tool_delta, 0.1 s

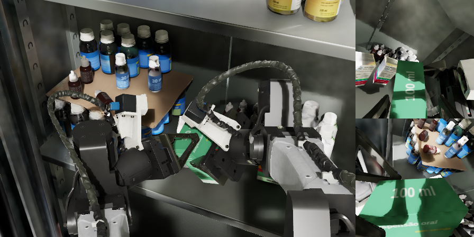R 53 534 601, -57 54 63, 50 -38 78, 78. L 6 507 582, 75 6 66, 55 -62 -56, 67. Camera 709, 0 62 79, 100 0 0

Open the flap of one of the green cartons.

R500500500500500500493 L502492522503505503499
